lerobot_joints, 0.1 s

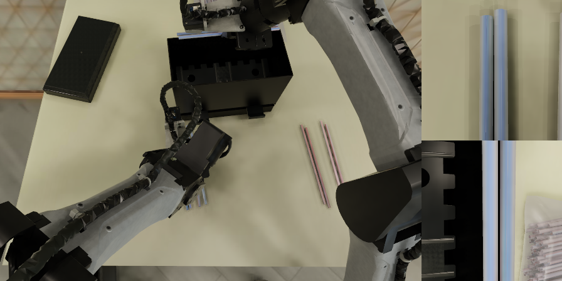R joints 18 126 131 -65 -13 -80, 496 -27 216, 40 38 -83, 87 11 47, 12. L joints -37 101 50 -19 -23 -44, 321 68 14, 50 11 -86, 19 -98 -2, 12. Camera 111 28 641, 37 -5 -93, -3 -100 4
{"right_j1.pos": 18.1, "right_j2.pos": 125.6, "right_j3.pos": 131.2, "right_j4.pos": -64.6, "right_j5.pos": -13.5, "right_j6.pos": -80.3, "right_grip.pos": 13, "left_j1.pos": -37.2, "left_j2.pos": 101.2, "left_j3.pos": 50.4, "left_j4.pos": -18.6, "left_j5.pos": -23.1, "left_j6.pos": -43.7, "left_grip.pos": 13}

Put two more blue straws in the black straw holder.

{"right_j1.pos": 17.5, "right_j2.pos": 128.0, "right_j3.pos": 130.9, "right_j4.pos": -64.5, "right_j5.pos": -15.7, "right_j6.pos": -80.4, "right_grip.pos": 11, "left_j1.pos": -37.2, "left_j2.pos": 101.2, "left_j3.pos": 50.4, "left_j4.pos": -18.5, "left_j5.pos": -23.1, "left_j6.pos": -43.7, "left_grip.pos": 11}
